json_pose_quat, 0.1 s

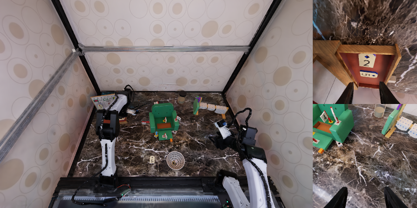R 222 -281 177, 66 34 -67, 47 -88 1, 55. L 447 324 65, 7 39 -92, -98 -12 -13, 41. Camera -123 63 884, 64 -1 -77, -1 -100 1
{"right": {"position": [0.222, -0.281, 0.177], "rotation": [0.094, -0.887, -0.221, -0.396], "gripper": 0.055}, "left": {"position": [0.447, 0.324, 0.065], "rotation": [0.176, -0.740, 0.641, 0.103], "gripper": 0.041}}

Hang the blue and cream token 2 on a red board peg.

{"right": {"rotation": [0.094, -0.886, -0.221, -0.396]}, "left": {"position": [0.431, 0.324, 0.063], "rotation": [0.158, -0.726, 0.655, 0.135], "gripper": 0.042}}
